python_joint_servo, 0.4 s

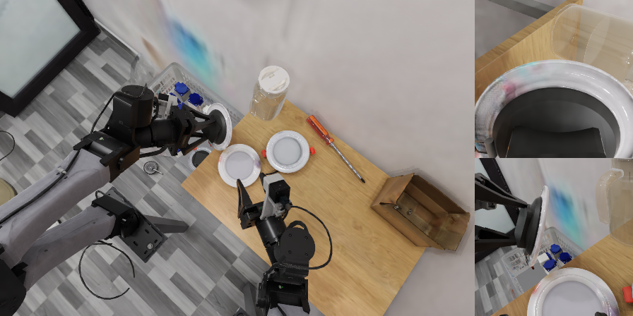R joints 32 81 24 41 -28 7, 274 43 140, 46 85 -24, 82 -52 -26, 54. L joints 14 60 28 -7 36 -80, 305 211 122, 74 -41 -53, 58 -1 82, 52. Camera 174 -1 715, 20 17 -96, 65 -76 0
right.servo_j([0.563, 1.407, 0.426, 0.709, -0.489, 0.115])
right.gripper.move(0.054)
left.servo_j([0.242, 1.056, 0.487, -0.118, 0.623, -1.391])
left.gripper.move(0.052)

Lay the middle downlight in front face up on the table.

right.servo_j([0.652, 1.555, 0.514, 0.856, -0.406, 0.292])
left.servo_j([0.059, 0.868, 0.430, 0.072, 0.570, -1.504])
left.gripper.move(0.012)
